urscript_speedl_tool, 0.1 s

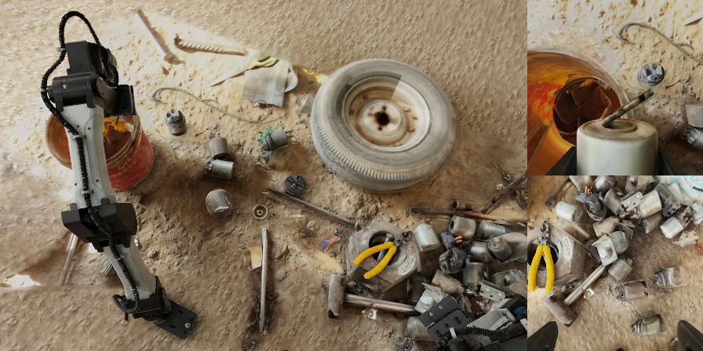R 357 745 15, 39 88 27, 58 0 -81, 94. L -352 783 530, -6 88 47, 99 1 10, 58. Camera 1072, 0 92 40, 100 0 0

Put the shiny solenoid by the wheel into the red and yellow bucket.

speedl(in_tool([0.000, 0.000, 0.000, 0.00, 0.00, 0.00]), a=5) # right
rq_move(0) # right
speedl(in_tool([-0.005, -0.182, -0.010, 0.26, 0.01, -0.40]), a=5) # left
rq_move(209) # left
